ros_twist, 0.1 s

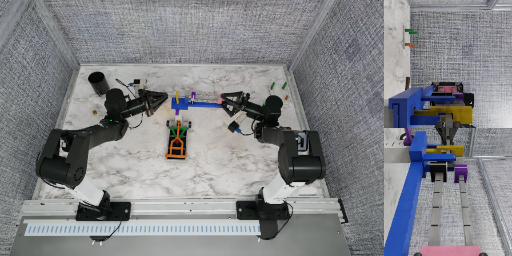R 369 -149 219, 39 92 4, -1 -4 100, 43. L 381 72 225, 43 -90 -1, -1 -2 100, 8. Camera -144 -15 923, 48 -2 -87, -1 -100 2

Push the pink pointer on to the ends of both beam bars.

right_twist: {linear: {x: 0.000, y: 0.000, z: 0.000}, angular: {x: 0.00, y: 0.00, z: 0.00}}
right_gripper: {position: 0.038}
left_twist: {linear: {x: 0.000, y: 0.000, z: 0.000}, angular: {x: 0.00, y: 0.00, z: 0.00}}
left_gripper: {position: 0.008}
